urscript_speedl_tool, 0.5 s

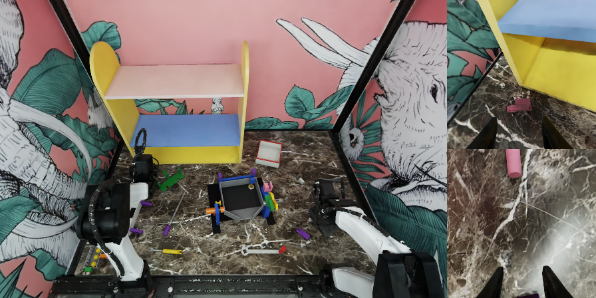R 369 834 328, 23 95 22, 43 10 -90, 40. L -366 794 558, -48 49 72, 87 21 44, 46. Camera 878, 0 77 64, 100 0 0

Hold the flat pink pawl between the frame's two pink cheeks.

speedl(in_tool([0.039, 0.036, 0.028, -0.26, 0.19, -0.15]), a=5) # right
rq_move(142) # right
speedl(in_tool([-0.002, 0.001, 0.000, 0.00, -0.01, 0.00]), a=5) # left
rq_move(130) # left
